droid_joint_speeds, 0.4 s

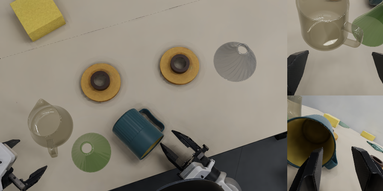R joints 16 -6 11 -4 -23 -40 11, 217 -37 59, 83 56 8, 48 -77 43, 36. L joints -10 62 18 15 -22 15 -81, 255 271 77, 43 -66 -62, -81 -58 6, 85. Camera 102 50 925, 26 -6 -96, -23 -97 0

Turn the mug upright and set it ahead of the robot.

[-0.11, 0.06, 0.02, 0.01, -0.04, 0.11, 0.01, 0.58, 0.00, 0.00, 0.00, 0.00, 0.00, 0.00, 0.00, 0.00]
